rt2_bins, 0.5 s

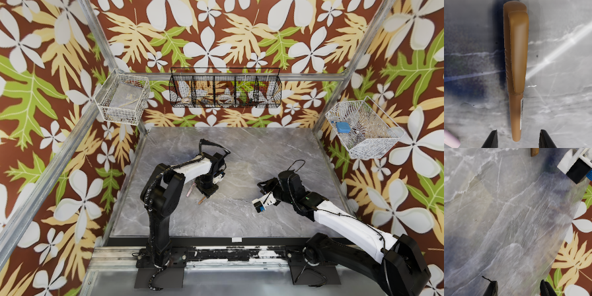R 252 -120 136, 56 49 -67, 50 44 75, 30. L 268 139 42, -10 10 -99, -70 -71 0, 31. Camera -119 67 884, 63 -1 -78, -1 -100 0

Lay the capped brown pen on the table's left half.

0 129 128 129 128 127 128 172 109 140 194 128 126 126 167
